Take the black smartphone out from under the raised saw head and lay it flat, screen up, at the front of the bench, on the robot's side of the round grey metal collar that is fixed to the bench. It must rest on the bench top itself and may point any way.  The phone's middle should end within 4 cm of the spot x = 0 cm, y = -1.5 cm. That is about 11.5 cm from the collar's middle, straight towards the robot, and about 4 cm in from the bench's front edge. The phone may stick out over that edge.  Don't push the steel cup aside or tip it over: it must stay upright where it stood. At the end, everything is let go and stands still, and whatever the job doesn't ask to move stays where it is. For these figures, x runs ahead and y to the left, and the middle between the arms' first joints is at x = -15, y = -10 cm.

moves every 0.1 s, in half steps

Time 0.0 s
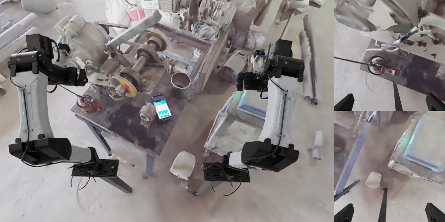C560 R587646363503589545600500493095 L407643371502587550600501495094

R475516497507496503500
R452534493511490504500
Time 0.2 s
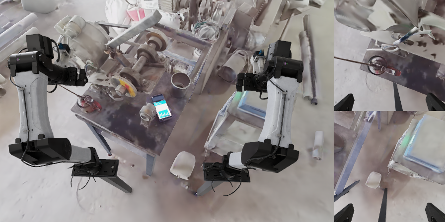C560 R587647364503589545600500494095 L407643371502587550600501495094

R449532492513490504500
R442522497521490504500
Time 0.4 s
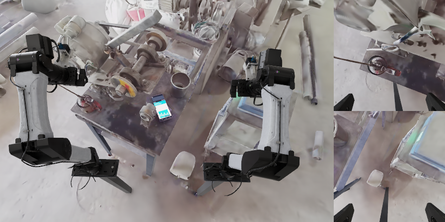C560 R582652361500589545600501498095 L407643371502587550600501495094

R440520504526492507500
R429534502526490509500
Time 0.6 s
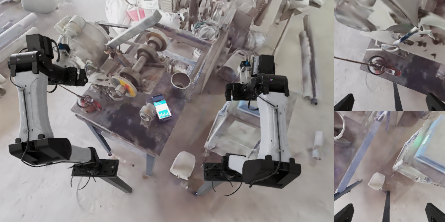C560 R575656360497587550600502503095 L407643371502587550600501495094

R448520506522494508500
R449518510524496507500
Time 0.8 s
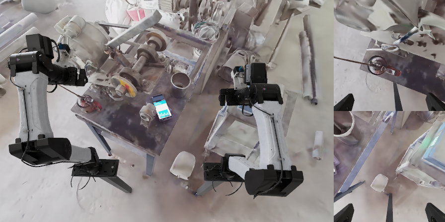C560 R570660359493585553600504507095 L407643371502587550600501495094

R444520513526496507500
R430534506524492507500
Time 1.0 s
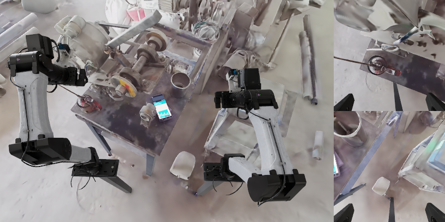C560 R567662359491583555599504509095 L407643371502587550600501495094

R448518506522496508500
R451514512524500509500
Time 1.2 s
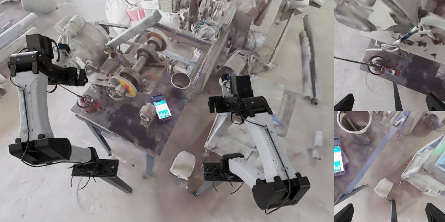C560 R560667358487580558599505514095 L407643371502587550600501495094

R447520512526498509500
R432532507526494509500
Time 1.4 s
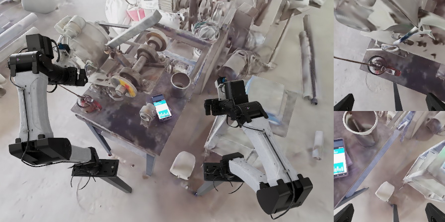C560 R555671357484578561598506518095 L407643371502587550600501495094

R449518510522498508500
R450512516524500509500
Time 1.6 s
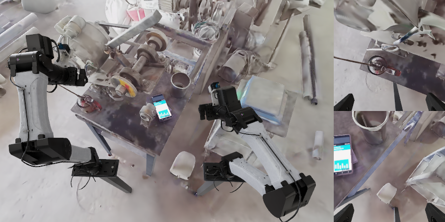C560 R551674356481576562597506522095 L407643371502587550600501495094

R446514517527500511500
R434526509527496511500
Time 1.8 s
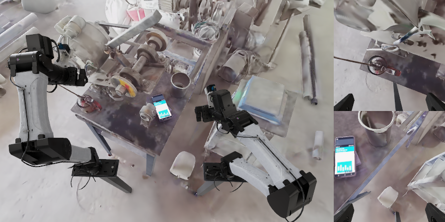C560 R545678356479573565597506525095 L407643371502587550600501495094

R449514512525500511500
R449510518525502513500
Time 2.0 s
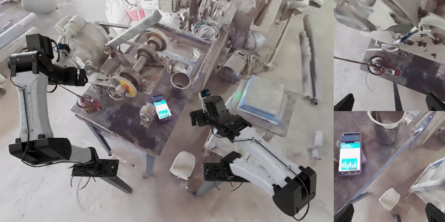C560 R541682355476571567596506528095 L407643371502587550600501495094

R443510520527502515500
R431522514527496513500
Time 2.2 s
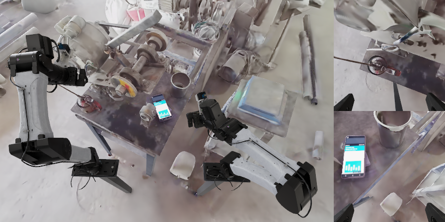C560 R537684355474568569595506530095 L407643371502587550600501495094

R446514515523500512500
R447510519525502513500
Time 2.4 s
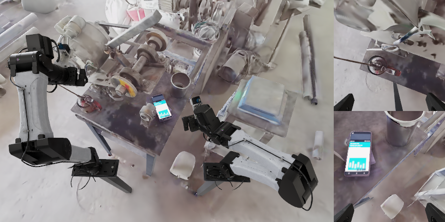C560 R532690354471565570594505534095 L407643371502587550600501495094

R439508520526500517500
R427522514526498517500
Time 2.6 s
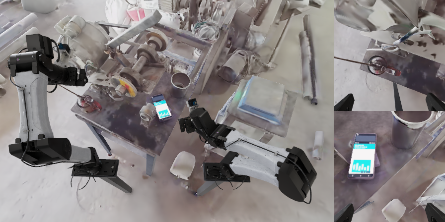C560 R527694354469562572593505537095 L407643371502587550600501495094

R444510515522500516500
R441504520524500518500
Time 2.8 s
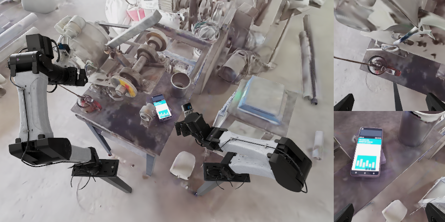C560 R524698353467562571592504539095 L407643371502587550600501495094

R435502523527500521500
R426516519524498518500
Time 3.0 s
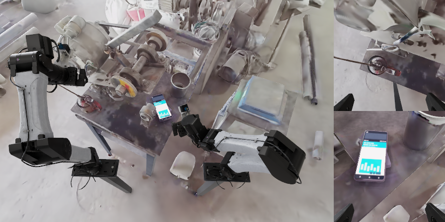C560 R519700354465558574591504540095 L407643371502587550600501495094

R440508516522498518500
R445492523520502520500
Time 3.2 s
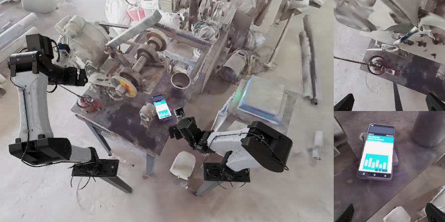C560 R514706354463556574590503543095 L407643371502587550600501495094

R452486526518504521500
R458494523516502517500
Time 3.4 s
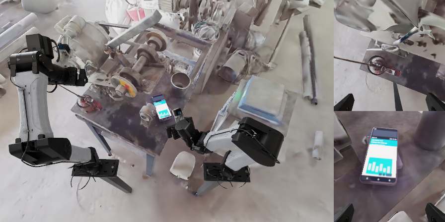C560 R512708355462554575590503543095 L407643371502587550600501495094

R462492522513502516500
R465486521513502516500
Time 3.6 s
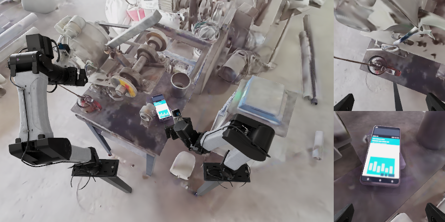C560 R510710356461553576590504543095 L407643371502587550600501495094

R467482519511502514500
R469482516511502512500
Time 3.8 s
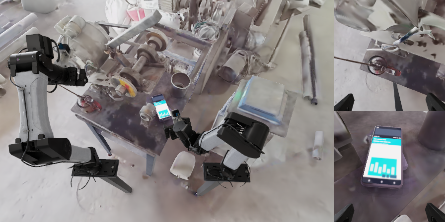C560 R509711357461551576590505543095 L407643371502587550600501495094

R469482516511502512500
R471486516510502510500
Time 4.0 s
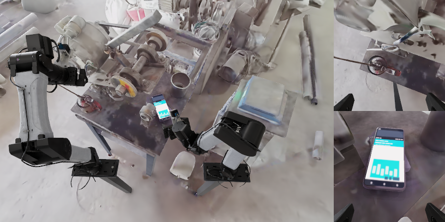C560 R507712357460550577590505544095 L407643371502587550600501495094

R473488516508502509500
R476484513508502509500
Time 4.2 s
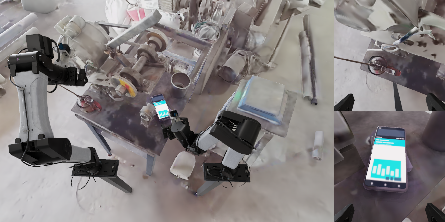C560 R507712357460550577590505544095 L407643371502587550600501495094

R480480512508502509500
R485480509507502507500
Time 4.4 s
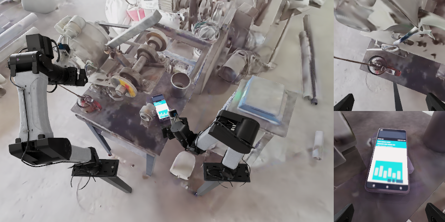C560 R506712358459549577590506544095 L407643371502587550600501495094

R487482509505502507500
R487484509505502505500
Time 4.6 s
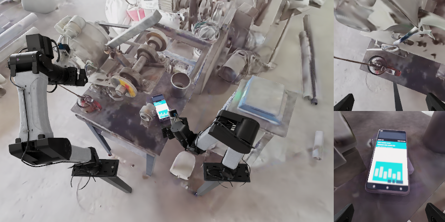C560 R505712358459548577590506544095 L407643371502587550600501495094

R487486509505502505500
R489488508505502505500
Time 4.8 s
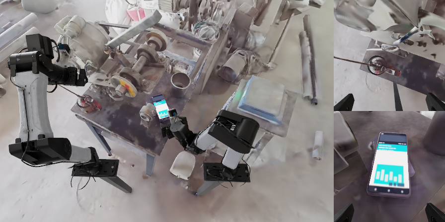C560 R504711358459547578590506543095 L407643371502587550600501495094

R495492505
R498496502
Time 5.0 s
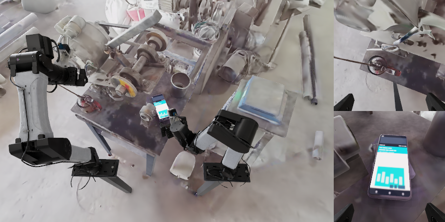C560 R504710359459546579590507543095 L407643371502587550600501495094

hold
hold
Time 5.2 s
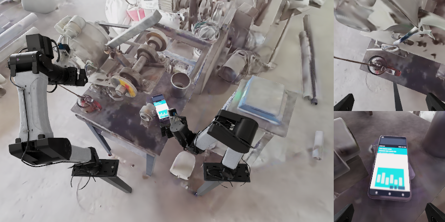C560 R504710359459545579590507543095 L407643371502587550600501495094

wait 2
R493514514496506501500
R483526528494512501500
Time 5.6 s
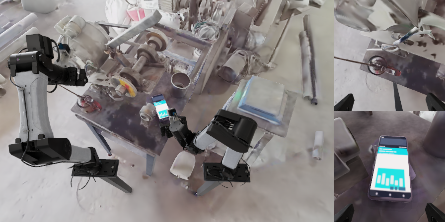C560 R503711360460546579590507542095 L407643371502587550600501495094

R480534541494512501500
R484534544494512501500
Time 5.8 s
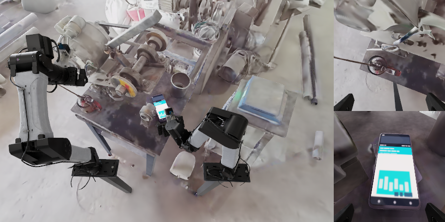C560 R500714363462547579591507540095 L407643371502587550600501495094

R496522531496510503500
R499512525498506502500
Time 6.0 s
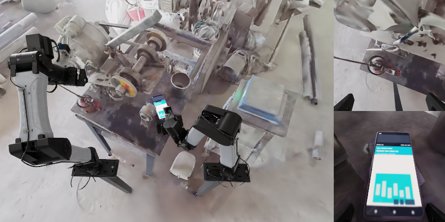C560 R499716365463548580592507538095 L407643371502587550600501495094

R500508518
R501506516
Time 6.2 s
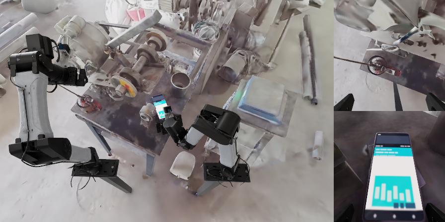C560 R499716366464548580592508538095 L407643371502587550600501495094

R502506512
R503504505
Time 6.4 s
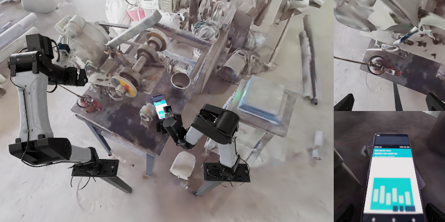C560 R499716367464547580593508537095 L407643371502587550600501495094

R503504504
R503506504
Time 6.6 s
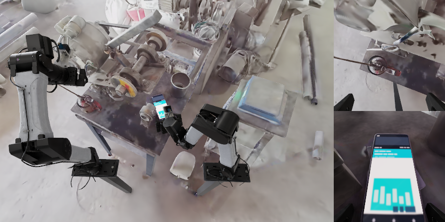C560 R499716367464547581593508537095 L407643371502587550600501495094

R503506504
R502506502498500500460
